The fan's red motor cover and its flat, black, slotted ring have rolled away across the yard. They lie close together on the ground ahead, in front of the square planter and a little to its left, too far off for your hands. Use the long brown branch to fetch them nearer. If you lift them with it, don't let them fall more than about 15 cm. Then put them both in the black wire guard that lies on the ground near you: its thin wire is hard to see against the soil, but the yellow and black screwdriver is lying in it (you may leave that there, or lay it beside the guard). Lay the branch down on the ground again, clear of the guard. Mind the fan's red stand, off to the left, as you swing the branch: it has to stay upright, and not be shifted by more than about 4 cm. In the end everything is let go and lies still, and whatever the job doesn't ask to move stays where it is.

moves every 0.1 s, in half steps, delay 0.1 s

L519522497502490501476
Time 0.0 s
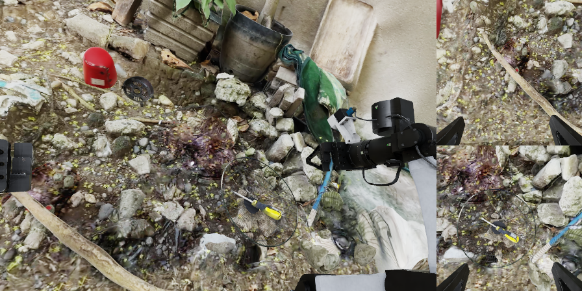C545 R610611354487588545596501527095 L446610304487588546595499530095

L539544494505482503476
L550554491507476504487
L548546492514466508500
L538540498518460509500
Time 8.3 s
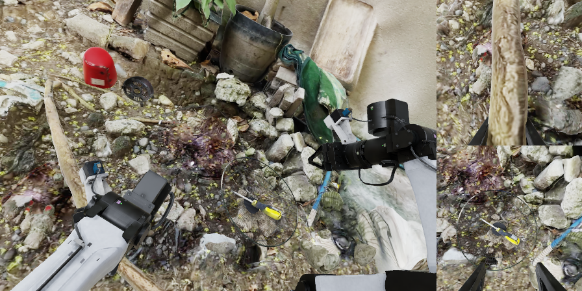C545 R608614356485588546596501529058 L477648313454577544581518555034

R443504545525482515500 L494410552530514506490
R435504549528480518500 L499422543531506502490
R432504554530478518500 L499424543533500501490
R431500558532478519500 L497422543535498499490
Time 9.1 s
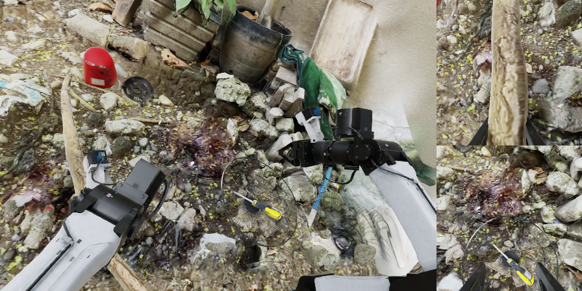C545 R591623369466575557589505546058 L477647314456577545585521547034

R428494560534476519500 L495422542538494498490
R426500561532476519500 L495422542538494498490
R426504561532474519500 L495422542538494498490
R426504561533474517500 L495422542538494498490
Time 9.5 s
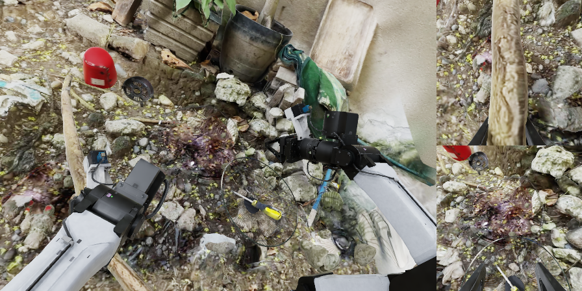C545 R582626377455564562584506555058 L477647314456577545585521547034

R426500559535474518500 L495422542538494498490
R428496553533474517500 L495426540535494499490
R436492547531476516500 L495442534529494499490
R444490539527478514500 L493464525520494503490
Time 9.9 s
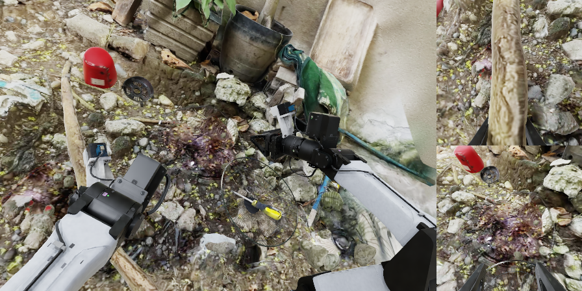C545 R574630384445554564578505563058 L477639318457573553585514550034

R458486526522484510500 L493484517512496503490
R463488521519486507500 L494490513510498503490
R467492516517486507500 L494490513510498503490
R469498516515486506500 L496490514510498503490
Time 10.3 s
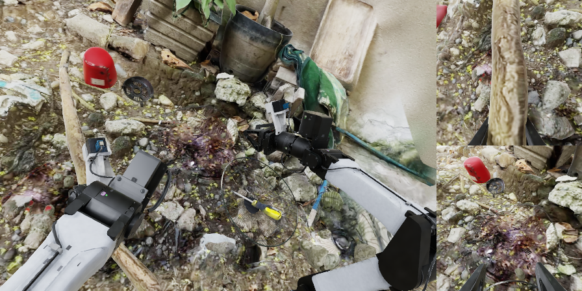C545 R569629388440546565574503567058 L477638318456572554585514550034

R472504513511488505500 L496490514510496503490
R472504511511488505500 L496490514510496501490
R470502511511488505500 L496490514510496501490
R470504511511488505500 L496490514510496501490
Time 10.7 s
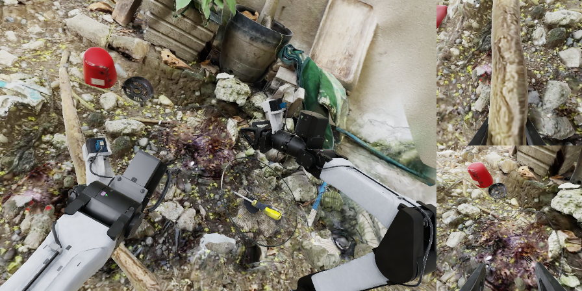C545 R567630390437542565572502569058 L477638318456572554585514550034

R475502508509490505500 L496490514510496501490
R481502503506490502500 L496490514510496501490
R485498500506492502500 L497490512508498502490
R486500498504492501500 L495494509506498502490
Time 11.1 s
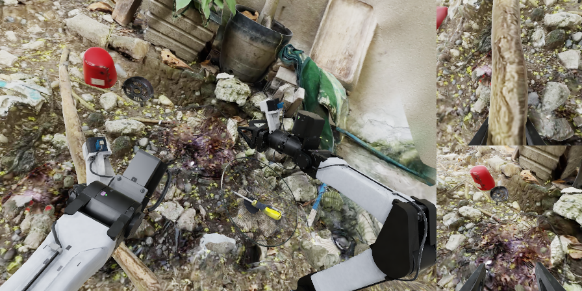C545 R566630391435540565571501570058 L477638319456571555585513551034

R488500499504494501500 L497496505
R488502499502494501500
R488502499502494501500
R488502499502494501500
R488502499502494501500
R488502499502494501500
R490502499502494501500
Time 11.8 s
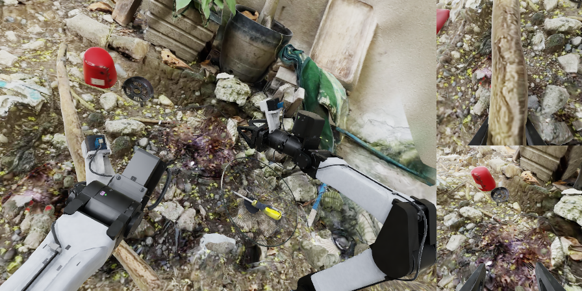C545 R565630391434540564570501571058 L477637320455570556585513552034

R494500500
R496498501
R498496501
hold
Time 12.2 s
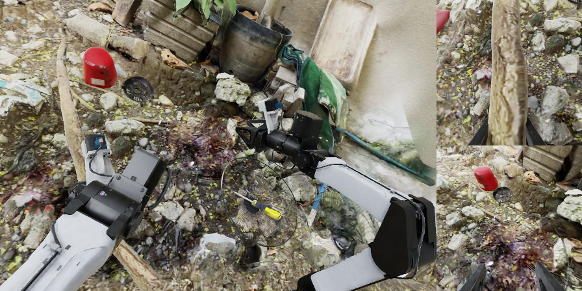C545 R564631391433539563569501572058 L477637320455570556585513552034

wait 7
L487490501491506510490
L473478499484514523490
L462462502475520531490
L460452504469524537490
L463448507464528540490
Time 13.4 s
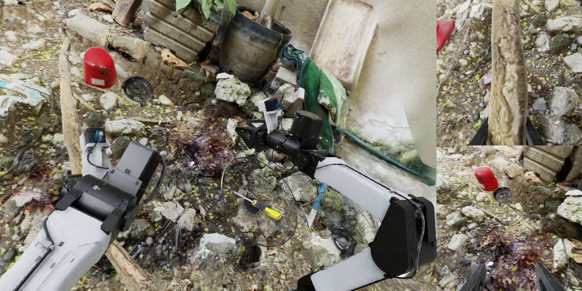C545 R564631391433539563569501572058 L472631321451568555586525545034

L464452509462530542490
L468454512458530541490
L469452515458530541490
L473444522458530541490
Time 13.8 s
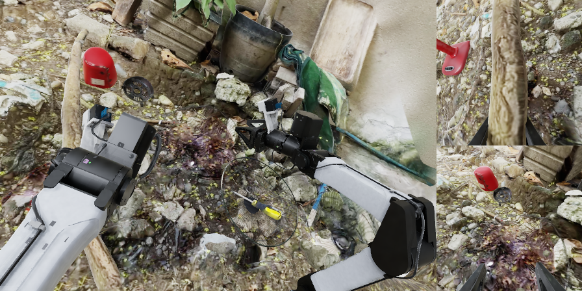C545 R564631391433539563569501572058 L466621325445565552583547529034

L476440527458528541490
L479436534458528541490
L481436539459528539490
L483442541459528539490
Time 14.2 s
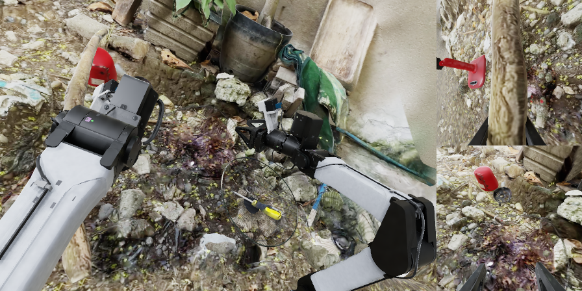C545 R564631391433539563569501572058 L462609332439561550575565511034

L485446541459528539490
L488452544460528541490
L489456549460528541490
L490462553463528540490
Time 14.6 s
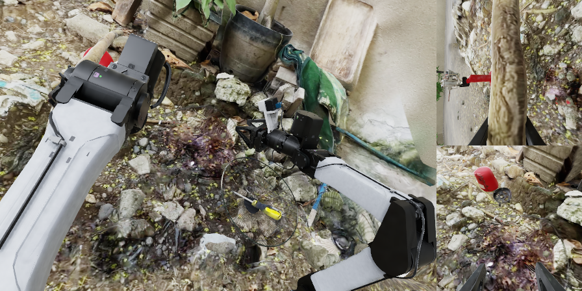C545 R564630391433539563569501572058 L460598341434556550560579491034

L491466558464528540490
L494472561468528541490
L498474564470530542490
L500478570475530541490
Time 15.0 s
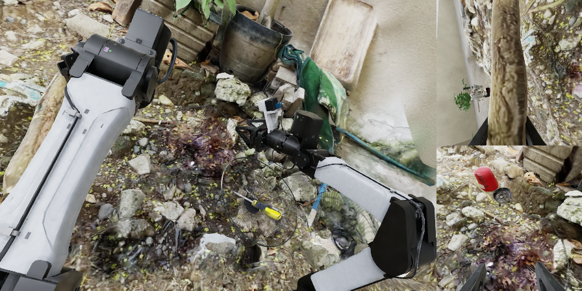C545 R564630391433539563569501572058 L459592350430549552539587471034

L502476579479532540490
L504476586485532540490
L507474591488534538490
L512472596490534537490
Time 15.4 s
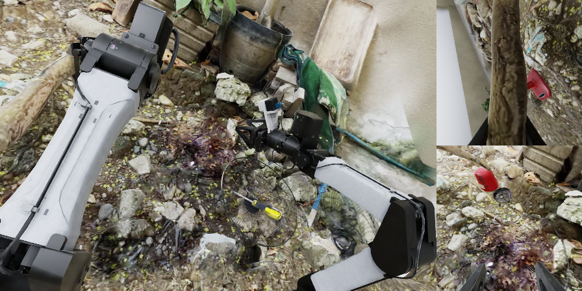C545 R564630391433539563569501572058 L458590360428541556515588454034

L517474598493534535490
L519478577498528524490
L521476570501526521490
L524472564504526518490
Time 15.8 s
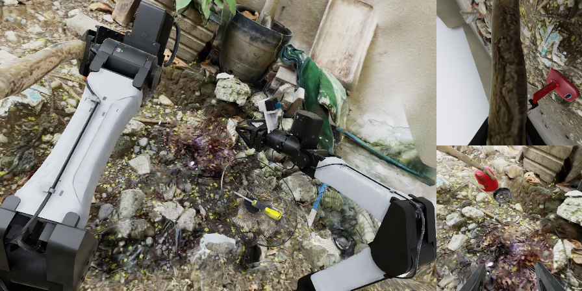C545 R564630391433539563569501572058 L459590370429535561494584446034

L524472564504526516490
L525476561507524512490
L524488550509522505490
L524496542510518501490
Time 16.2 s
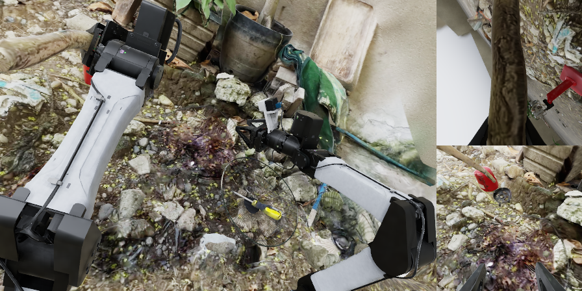C545 R564630391433539563569501572057 L459588375429529565481580443034

L524504535511518497490
L524514533510516494490
L523516529508516494490
L522504525510516492490
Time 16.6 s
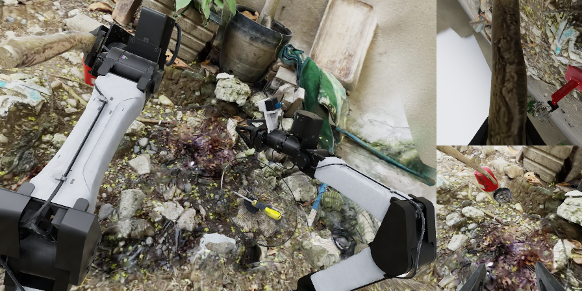C545 R564630391433539563569501572057 L460592377430529565478578442034

L523494523515516491490
L522486520517516490490
L522482518517516490490
L521476514517516490490
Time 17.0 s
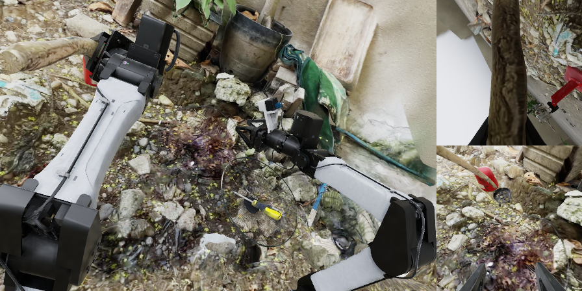C545 R564630391433539563569501572057 L460595379430529565478577441034

L522470512518514488490
L522470512518514488490
L520470510516514488490
L520470510515514490490
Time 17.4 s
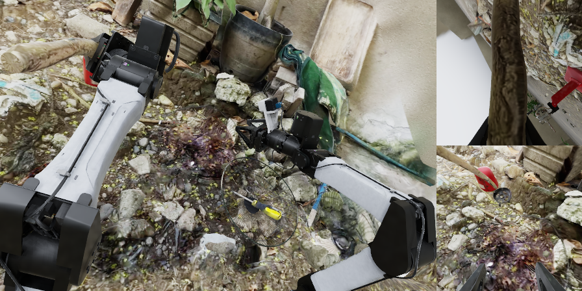C545 R564630391433539563569501572057 L460595379430529565477578441034

L522470510516514488490
L520470510518514488490
L520470510518514488490
L520470510516514488490
L522470510515514490490
L522470510515514490490
L536480520515512490490
L549488527513510491490
L561498537510508492490
L569514543508506494490
L570534541503508495490
L561546535500508494490
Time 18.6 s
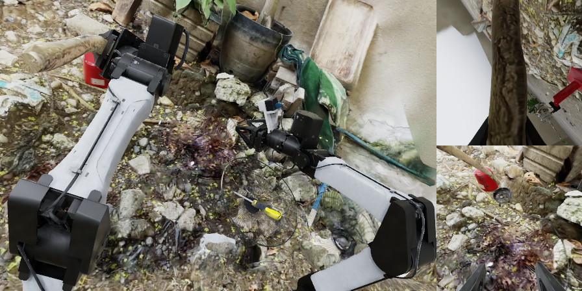C545 R564630391433539563569501572057 L466594383428525565477579443034

L543544526500508494490
L528534520505506491490
L521526516509506490490
L521530516509506490490
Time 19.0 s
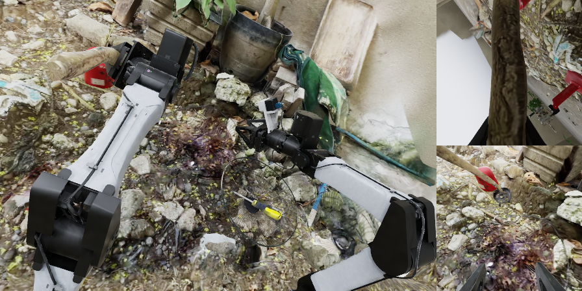C545 R564630391433539563569501572057 L468600385428527564476576440034

L523532516511508490490
L523524514513508489490
L523514514516508488490
L523516514513510489490
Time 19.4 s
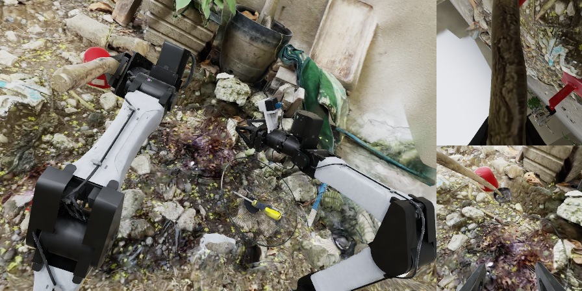C545 R564630391433539563569501572057 L468606385427527562476575439034

L523514514511510489490
L523510514511512489490
L534516513509512488490
L543520509509512488490
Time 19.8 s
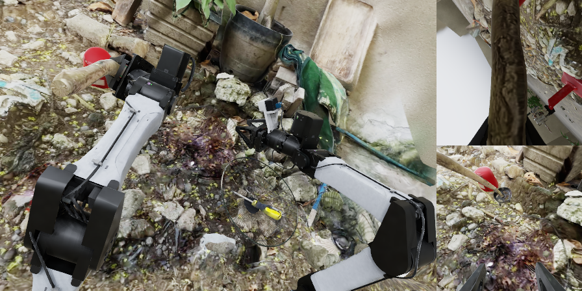C545 R564630391433539563569501572057 L468607385426526562476576440034

L550526505507514488490
L555530502508514486490
L555532494504518485490
L556536486503520482490
